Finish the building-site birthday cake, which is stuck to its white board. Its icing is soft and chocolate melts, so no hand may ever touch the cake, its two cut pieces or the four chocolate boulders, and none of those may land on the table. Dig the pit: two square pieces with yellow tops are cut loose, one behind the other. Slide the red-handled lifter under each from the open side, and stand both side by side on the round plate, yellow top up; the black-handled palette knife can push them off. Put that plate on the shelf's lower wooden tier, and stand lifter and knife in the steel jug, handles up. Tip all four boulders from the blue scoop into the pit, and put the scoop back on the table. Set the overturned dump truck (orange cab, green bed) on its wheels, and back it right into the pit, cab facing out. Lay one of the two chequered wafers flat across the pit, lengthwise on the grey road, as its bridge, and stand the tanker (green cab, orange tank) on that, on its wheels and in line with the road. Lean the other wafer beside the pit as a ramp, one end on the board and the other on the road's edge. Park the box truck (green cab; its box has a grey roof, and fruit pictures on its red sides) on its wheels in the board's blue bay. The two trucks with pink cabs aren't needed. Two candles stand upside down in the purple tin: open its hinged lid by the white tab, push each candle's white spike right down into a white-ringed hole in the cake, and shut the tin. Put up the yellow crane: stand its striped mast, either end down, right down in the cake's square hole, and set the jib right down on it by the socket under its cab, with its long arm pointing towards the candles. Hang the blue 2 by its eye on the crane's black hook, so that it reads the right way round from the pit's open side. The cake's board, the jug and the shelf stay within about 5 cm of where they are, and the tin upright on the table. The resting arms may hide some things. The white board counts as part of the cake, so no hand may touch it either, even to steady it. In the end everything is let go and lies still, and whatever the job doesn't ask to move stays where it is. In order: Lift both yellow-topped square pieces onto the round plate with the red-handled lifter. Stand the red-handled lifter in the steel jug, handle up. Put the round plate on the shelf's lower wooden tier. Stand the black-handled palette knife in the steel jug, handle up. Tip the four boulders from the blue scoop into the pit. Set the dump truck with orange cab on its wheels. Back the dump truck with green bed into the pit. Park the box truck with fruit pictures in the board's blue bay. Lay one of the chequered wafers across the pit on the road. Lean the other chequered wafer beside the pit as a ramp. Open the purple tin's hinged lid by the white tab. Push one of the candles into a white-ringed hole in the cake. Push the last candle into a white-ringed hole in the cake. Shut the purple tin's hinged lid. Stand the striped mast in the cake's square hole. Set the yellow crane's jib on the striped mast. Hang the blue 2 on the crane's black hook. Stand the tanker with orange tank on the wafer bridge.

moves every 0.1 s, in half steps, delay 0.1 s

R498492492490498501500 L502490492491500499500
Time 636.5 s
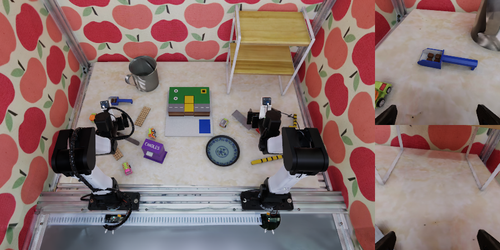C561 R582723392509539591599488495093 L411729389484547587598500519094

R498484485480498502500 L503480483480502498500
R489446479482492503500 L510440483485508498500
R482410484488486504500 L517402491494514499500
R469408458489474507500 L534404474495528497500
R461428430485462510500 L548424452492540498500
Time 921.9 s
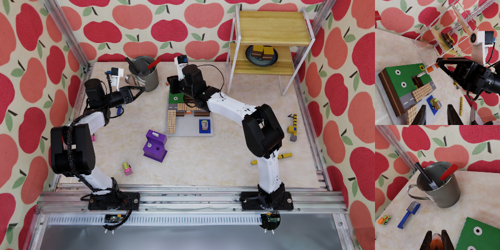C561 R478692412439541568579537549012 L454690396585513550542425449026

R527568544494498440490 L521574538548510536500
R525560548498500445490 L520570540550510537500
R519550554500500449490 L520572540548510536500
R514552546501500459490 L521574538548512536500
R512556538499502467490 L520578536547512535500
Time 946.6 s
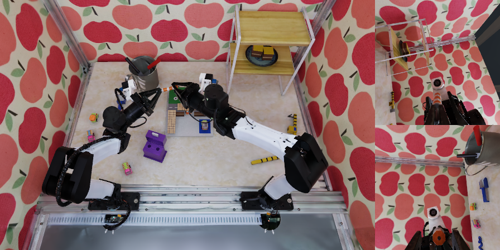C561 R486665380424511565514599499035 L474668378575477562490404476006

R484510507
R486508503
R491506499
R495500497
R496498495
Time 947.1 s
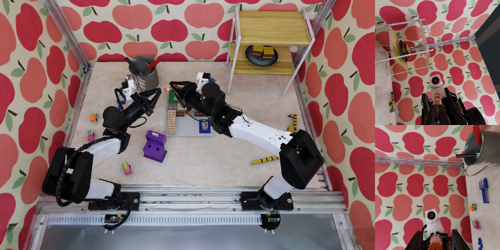C561 R484666381424511564514599499036 L474668378575477562490404476006

R496498495
R496500495
R497500498
hold
hold
hold
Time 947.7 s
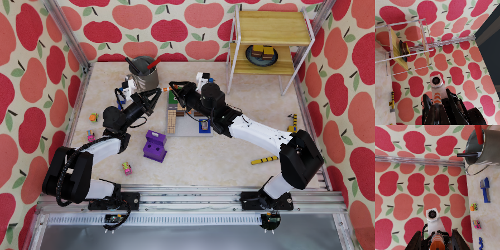C561 R484666381424511564514599499036 L474668378575477562490404476006

hold
R500502500498500499464
R500502500498500499464
R500502500498500499485
R500500500498500499490
R500500500498500499490
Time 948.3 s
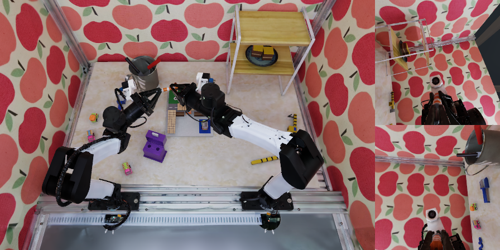C561 R484666381424511564514599499011 L474667378575477562490404476006

R500500500498500499490
hold
hold
hold
hold
L500500500500500500522
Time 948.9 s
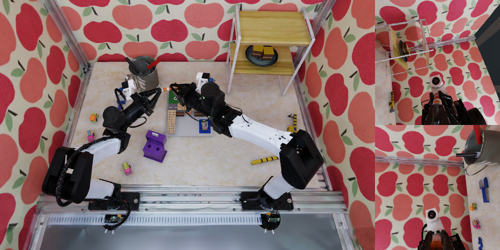C561 R484666381424512564514599499011 L474668378575477562490403476006

L500500500500500500522
L500500500500500500516
R501504498
R501504498
R501504498
R501504498 L488502481501504498500
R501504498 L475506464503508499500
R502524508503498483490 L456512445504508500500
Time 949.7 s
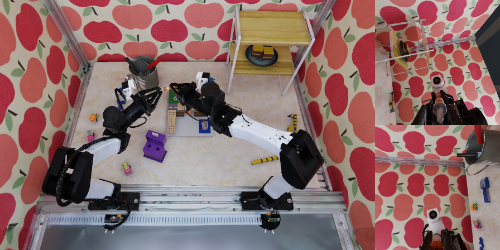C561 R483666381424511564514599499011 L474668378575477562490403476026

R503544518504498467490 L439514431508506502500
R503542518505498468490 L454506444509504501500
R501546526508498460490 L465510458516504508500
R505552534510496452490 L468520469522504513500
R506554544511496446490 L469544493527502525500
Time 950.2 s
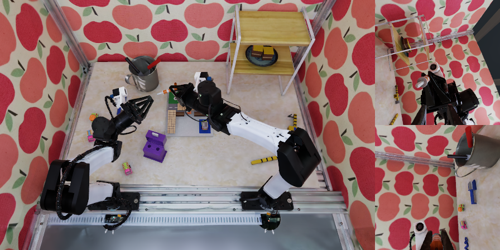C561 R483671383426522563528596501011 L465670370577476559492405471026

R510558546514496443490 L482560510530502535500
R511564544513498440490 L498568522535504540500
R514564543514498438490 L501562526538504542500
R516564547514498438490 L498552531544504543500
R518562548515498437490 L496550533546504544500
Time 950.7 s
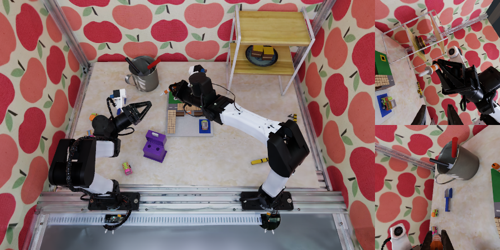C561 R482679390433539563556582509011 L463684374583486554511409460026

R518562548515498437490 L496556533544504543500
R515562544515498437490 L496564533540504543500
R518562544515498437490 L495570535537504543500
R518562544515500437490 L493574538535502542500
R520560545512500437490 L493576538534502544500
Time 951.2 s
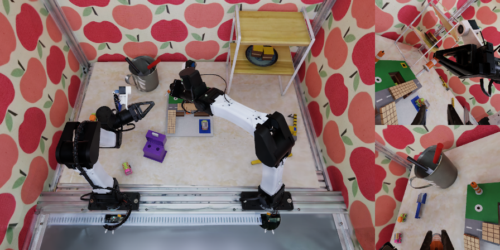C561 R482688398446552566578560517011 L463693381587493549528425440026

R520558545512500437490 L493580535532504543500
R516556543514498438490 L495580532532504543500
R516556540514498438490 L498582531531506545500
R511554539515498441490 L498582531530506544500
R506552541514498443490 L498582531530506544500
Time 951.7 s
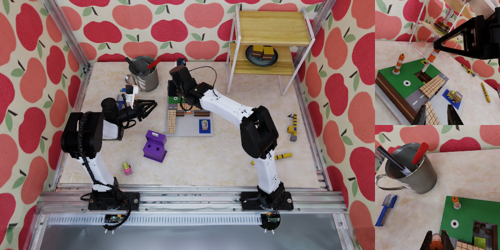C561 R482697408465561571594527523011 L464706390588506547544453424026

R505558534511498455490 L496582530528504543500
R506560525507500465490 L495580527526502539500
R510554515504502474490 L496564519519502530500
R508540510503502483490 L499554518517502526500
R508528507502502489490 L498546515514502523500
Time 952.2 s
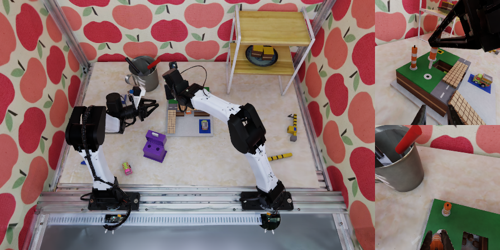C561 R482707413477564573596505526011 L463717397587517547550480415026

R506520506502502492490 L500542516513500522500
R507522504501502494490 L498540511510500518500
R507526504501504494490 L499538506505500515500
R507526504501504494490 L499536506504500512500
R506528501500504493490 L500534507503500511500
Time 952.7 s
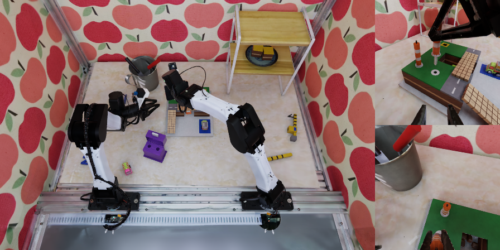C561 R482708413478564574596503527011 L464721400585522548550496413026

R506528501500502493490 L501534505501500510500
R507528500499502495490 L502532504499500509500
R509526501499502495490 L500526500496500507500
R509526501499502495490 L498522499495500504500
R507524500499502495490 L498520496493498503500
